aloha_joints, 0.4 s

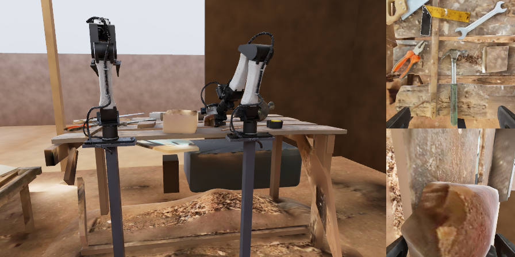R joints 19 76 17 21 3 -79, 307 -215 39, 76 20 -62, 63 1 77, 94. L joints 13 78 98 -83 6 12, 278 360 296, 46 1 -89, 1 -100 0, 94. Camera -1000 87 237, 97 -13 -19, -13 -99 -1
[0.233, 1.354, 1.704, -1.452, 0.099, 0.201, 1.00, 0.327, 1.326, 0.291, 0.361, 0.050, -1.374, 1.00]

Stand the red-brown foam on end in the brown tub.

[0.233, 1.354, 1.704, -1.452, 0.099, 0.201, 1.00, 0.323, 1.315, 0.291, 0.363, 0.046, -1.379, 1.00]
